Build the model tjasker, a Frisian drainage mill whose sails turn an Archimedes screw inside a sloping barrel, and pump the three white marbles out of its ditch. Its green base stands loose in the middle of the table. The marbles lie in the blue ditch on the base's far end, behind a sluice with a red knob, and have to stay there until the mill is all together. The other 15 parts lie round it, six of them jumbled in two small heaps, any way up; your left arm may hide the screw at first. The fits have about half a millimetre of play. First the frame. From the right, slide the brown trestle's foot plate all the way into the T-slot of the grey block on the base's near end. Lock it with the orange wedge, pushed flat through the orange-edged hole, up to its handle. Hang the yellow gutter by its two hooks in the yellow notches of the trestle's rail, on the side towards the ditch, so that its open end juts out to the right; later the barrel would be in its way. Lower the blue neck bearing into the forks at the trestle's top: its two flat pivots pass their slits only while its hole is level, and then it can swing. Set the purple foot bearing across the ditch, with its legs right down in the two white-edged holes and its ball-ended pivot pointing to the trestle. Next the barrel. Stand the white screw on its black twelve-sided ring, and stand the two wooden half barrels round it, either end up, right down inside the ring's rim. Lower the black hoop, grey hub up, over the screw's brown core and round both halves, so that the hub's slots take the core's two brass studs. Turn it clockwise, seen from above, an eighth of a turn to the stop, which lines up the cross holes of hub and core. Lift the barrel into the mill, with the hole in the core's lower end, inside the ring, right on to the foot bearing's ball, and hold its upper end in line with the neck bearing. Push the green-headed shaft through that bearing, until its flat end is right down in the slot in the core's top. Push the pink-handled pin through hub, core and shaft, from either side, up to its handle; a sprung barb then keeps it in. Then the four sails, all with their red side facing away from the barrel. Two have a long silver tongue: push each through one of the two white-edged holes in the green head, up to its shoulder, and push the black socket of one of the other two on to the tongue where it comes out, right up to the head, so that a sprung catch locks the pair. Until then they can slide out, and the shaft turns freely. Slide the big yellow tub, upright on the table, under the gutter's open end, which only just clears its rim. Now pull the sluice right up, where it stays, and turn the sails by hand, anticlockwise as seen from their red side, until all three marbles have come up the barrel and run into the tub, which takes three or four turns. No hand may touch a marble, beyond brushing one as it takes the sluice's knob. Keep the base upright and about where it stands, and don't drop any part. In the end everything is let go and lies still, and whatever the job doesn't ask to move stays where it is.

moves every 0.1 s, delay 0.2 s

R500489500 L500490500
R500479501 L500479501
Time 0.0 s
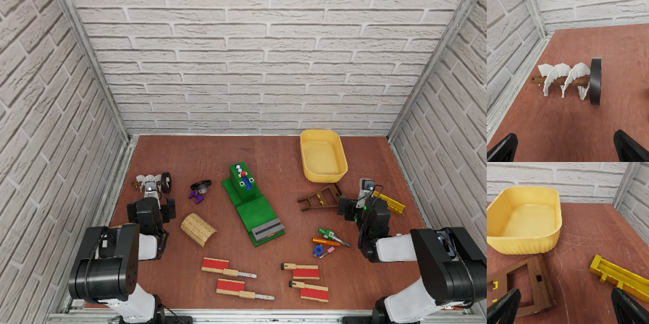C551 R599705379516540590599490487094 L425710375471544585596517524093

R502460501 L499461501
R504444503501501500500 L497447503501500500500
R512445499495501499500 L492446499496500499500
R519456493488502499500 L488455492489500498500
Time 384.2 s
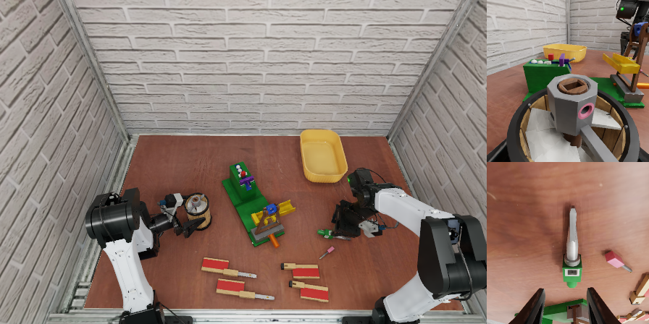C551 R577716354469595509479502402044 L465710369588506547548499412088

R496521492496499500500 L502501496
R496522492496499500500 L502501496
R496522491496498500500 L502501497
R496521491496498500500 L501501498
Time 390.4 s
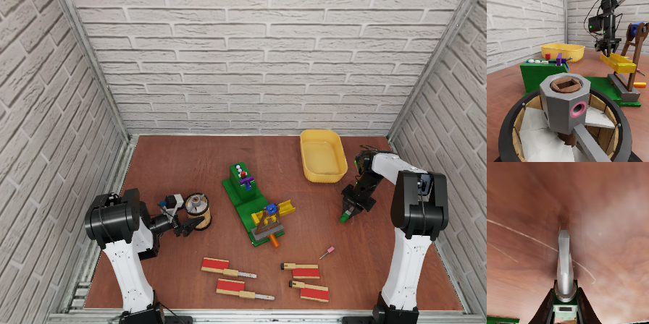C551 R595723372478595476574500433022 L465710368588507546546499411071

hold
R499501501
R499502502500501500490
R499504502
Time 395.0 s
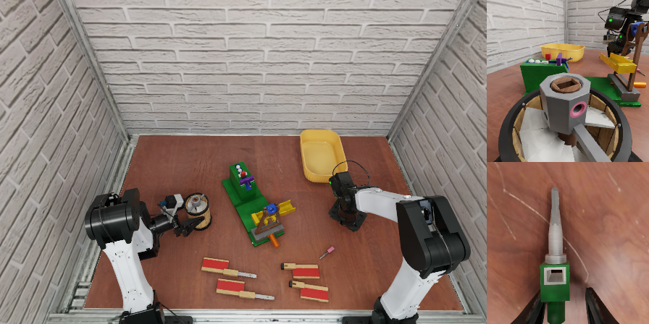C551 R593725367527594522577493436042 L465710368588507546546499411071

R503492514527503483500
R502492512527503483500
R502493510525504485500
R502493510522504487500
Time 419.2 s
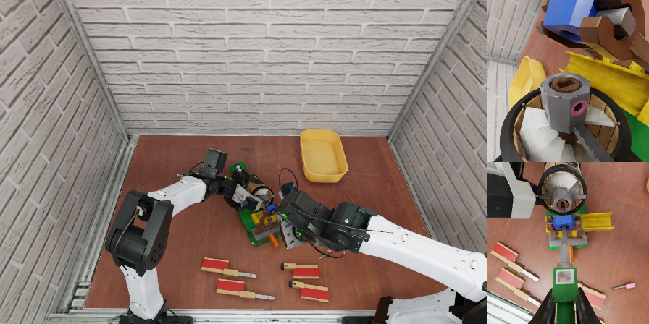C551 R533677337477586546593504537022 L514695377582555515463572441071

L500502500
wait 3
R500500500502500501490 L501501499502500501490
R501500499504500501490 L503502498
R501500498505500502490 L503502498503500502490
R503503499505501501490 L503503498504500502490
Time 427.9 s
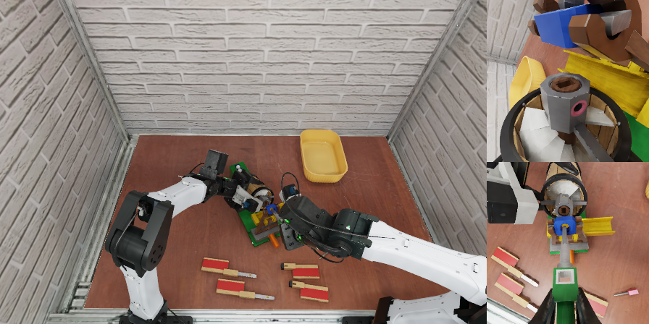C551 R532678337475582551592505538022 L514696377582556516462572442071

R500501503
R500501503
R501501503
R501501503
R501501502
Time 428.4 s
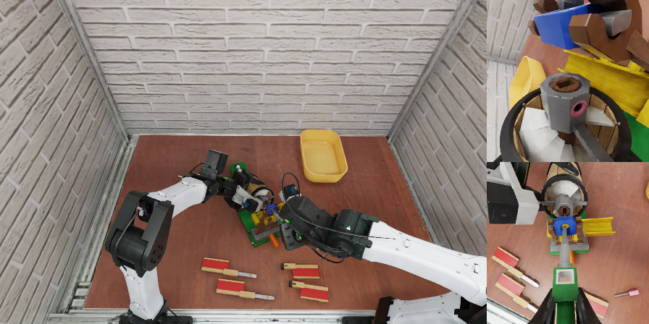C551 R532678337475582551592505538022 L514696377582556517462573442071

R501501502
hold
hold
hold
hold
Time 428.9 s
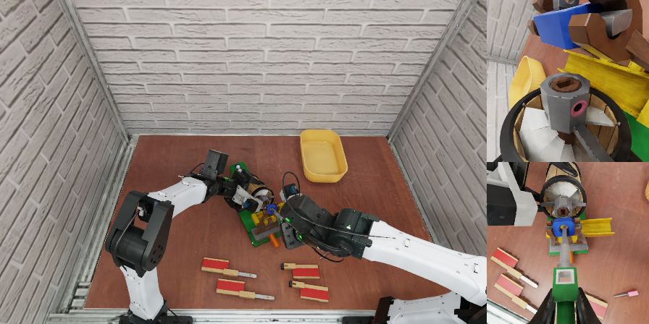C551 R532678338475582551592505538022 L514696377581556517462572442071

hold
R500501501
R499502501
R499502501
R498503502
R498503503
R498503503
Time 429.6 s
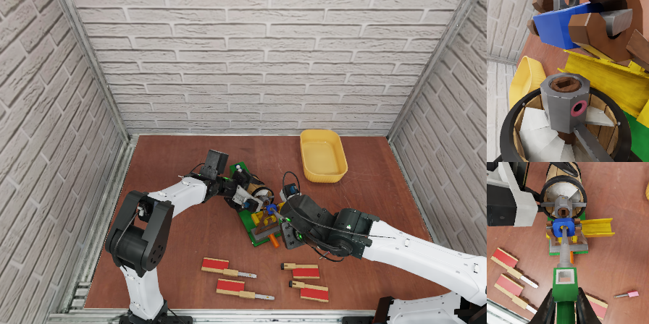C551 R532678338474582551592505538022 L514696377581556517462572442071

R498503503
R498503502
R498503501
R499502501
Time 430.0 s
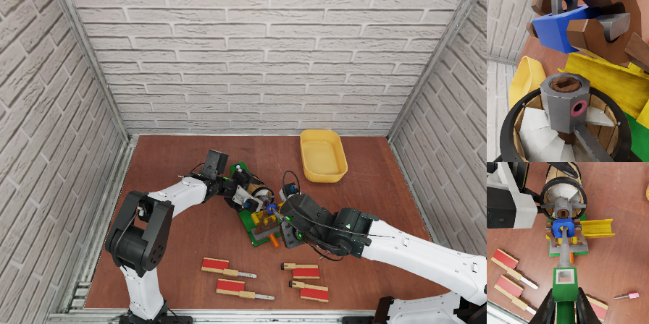C551 R532678339474582551592505538022 L514696377581556517462573442071

R499503501
R499502501
hold
hold
hold
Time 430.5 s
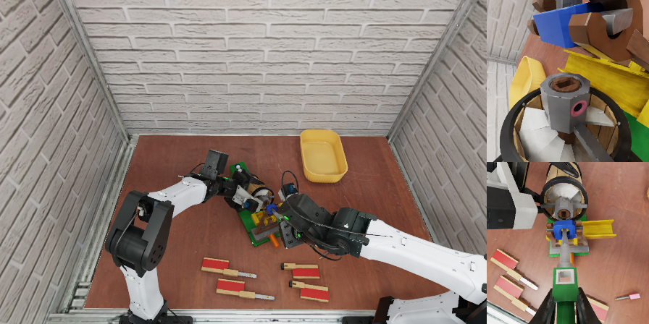C551 R532679339474582551592505538022 L514696377581556517462573442071

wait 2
R500500501
R499501502
R498502504
R497502506
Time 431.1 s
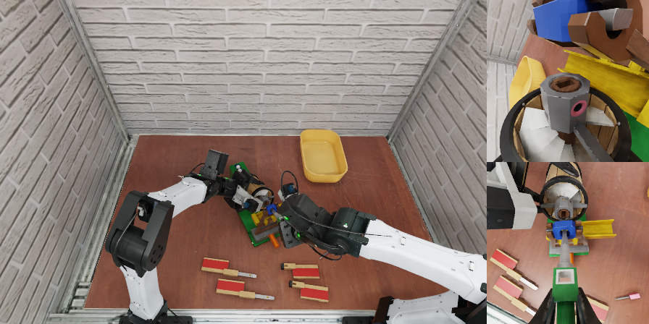C551 R532679339475582551592505538022 L514696377581556517462573443071

R497502506
R497502506
R497502505
R497502505
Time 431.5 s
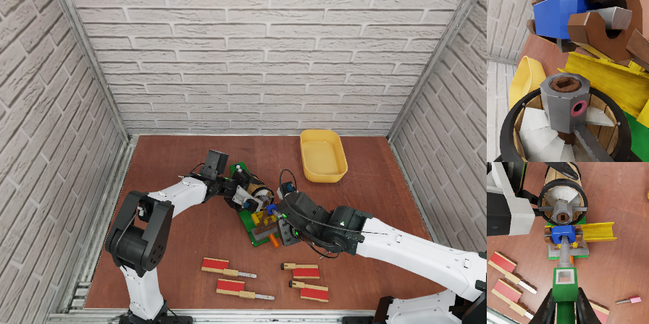C551 R531680341475582551593505538022 L514696377581556517462573443071

R497502504
R497502504
R498501502
hold
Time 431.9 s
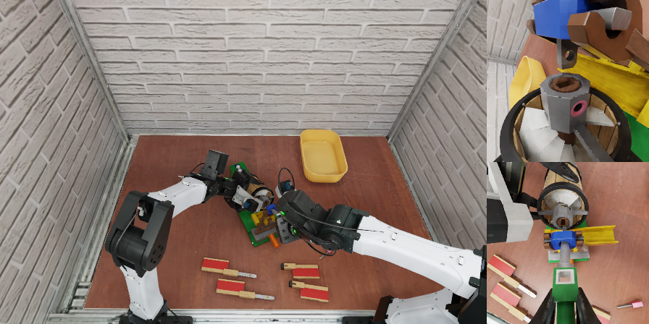C551 R530681343475582552593505538022 L514696377581556517462573443071

hold
hold
R500499500 L501501499
L503501498
R500500501 L503501498
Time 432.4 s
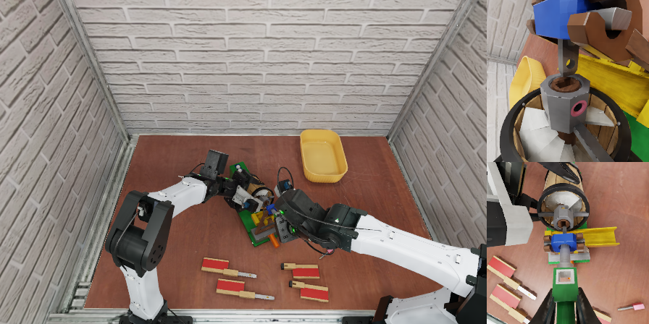C551 R530681343475582551592505538022 L514696377581556517462573443071

L503500498
R499501502 L502499499
R499501502 L502499498
R499501502 L503499498
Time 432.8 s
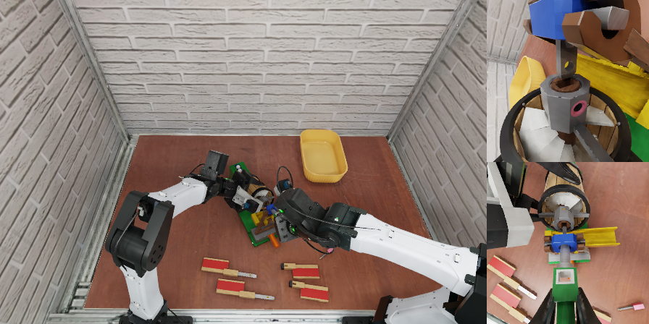C551 R529681344475582551592505538022 L514696377581556517462573443071

L502499498
L502499499
hold
hold
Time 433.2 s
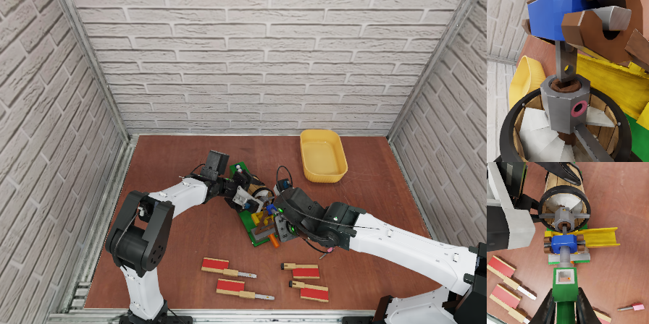C551 R529681344475582551592505538022 L514696377581556517462573443071

hold
hold
hold
R500501502
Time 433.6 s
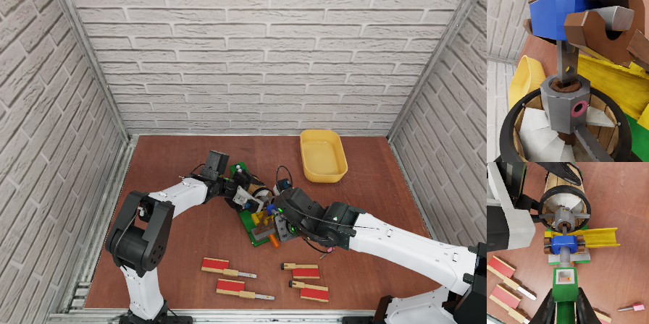C551 R529681344475582551592505538022 L514696377581556517462573442071

R499501503
R499502504
R498502504
R498502505
R498502505
R498502506
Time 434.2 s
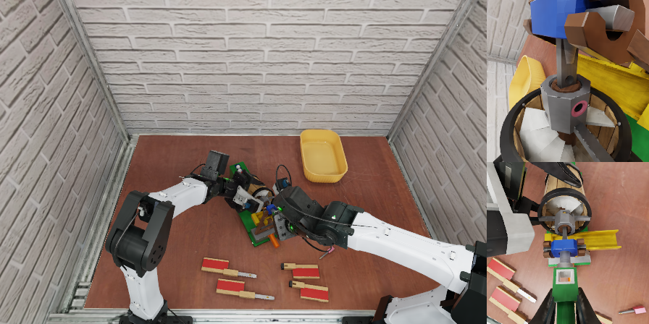C551 R529682345475582551592505538022 L514696377581556517462573442071

R498502506
R498502506501501500490
R498502506
R498501506
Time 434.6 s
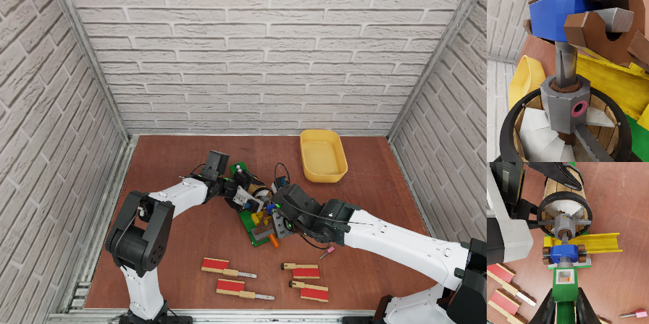C551 R528683347475582551592505538022 L515696377581556517462572442071

R498500505
R498499506502501501490
R498499507503502501490
R497498508503502502490
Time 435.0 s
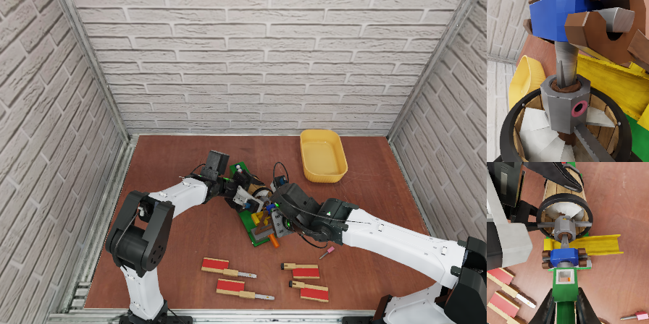C551 R528683348475582551593505538022 L515696377581556517462572442071

R497498509503502502490
R496497511504502502490
R496497512504503503490
R500500500500500500490
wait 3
R500500501500500500518
R500500501500500500518
R500500501500500500516
hold
R499498499
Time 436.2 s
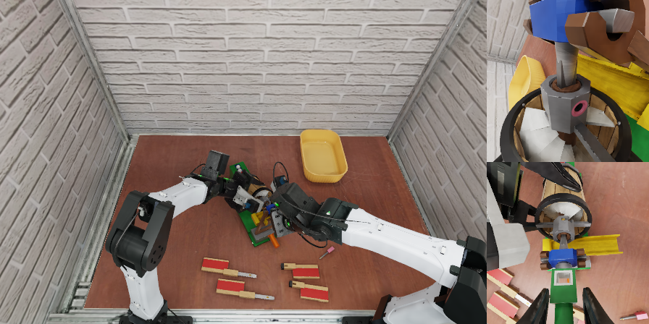C551 R528683348475583551593505537037 L514696377581556517462572442071

R499498499
R499498499
R499498499
R499498499
R499498499
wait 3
R500495496
R501491491
R504485485
R507480480
R513477477
R519478476499503499500
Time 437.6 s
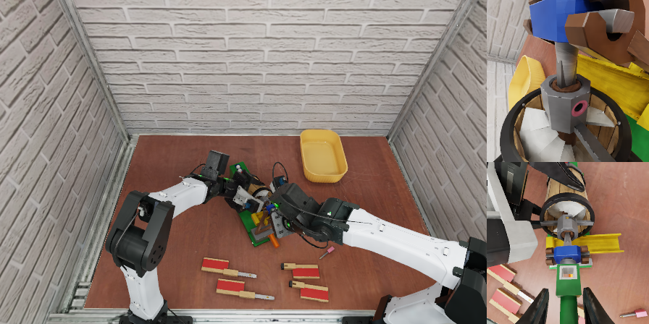C551 R527681346474583550592505539037 L514696377581556517462572442071

R530487473496506498495
R537493471494508498495
R535499474494508498500
R538507473492509497500
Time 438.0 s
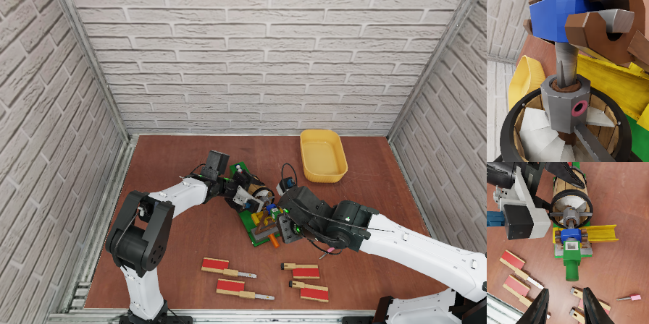C551 R531673339472582549592508539036 L514696377581556517462572442071

R541515471490509496500
R543519469489510495500
R543521468488511496500
R542524468487512496500
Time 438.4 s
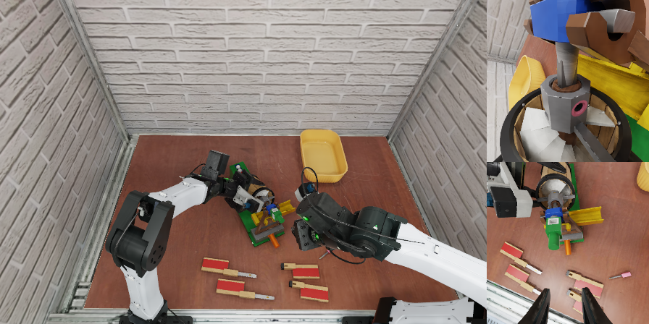C551 R541671332474584547594511532034 L515696377581556517462572442071

R541527469487512496500
R538535472485515496500
R534541475484517496500
R526537482486514495500
